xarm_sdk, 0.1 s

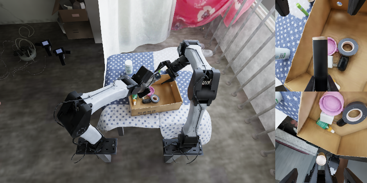R 337 -103 183, -16 71 -68, -77 -52 -36, 73. L 290 -17 154, 54 -28 -80, -78 -51 -35, 19. Camera -198 34 901, 52 -2 -85, 1 -100 2
right.set_servo_cartesian([336.7, -102.9, 183.3, -152.2, 39.3, -37.4])
right.set_gripper_position(654)
left.set_servo_cartesian([290.4, -17.4, 154.3, -156.1, -29.5, -69.2])
left.set_gripper_position(171)

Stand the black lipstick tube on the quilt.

right.set_servo_cartesian([333.8, -100.3, 187.8, -152.4, 40.0, -37.7])
right.set_gripper_position(656)
left.set_servo_cartesian([290.8, -20.2, 163.4, -154.8, -31.7, -69.9])
left.set_gripper_position(0)
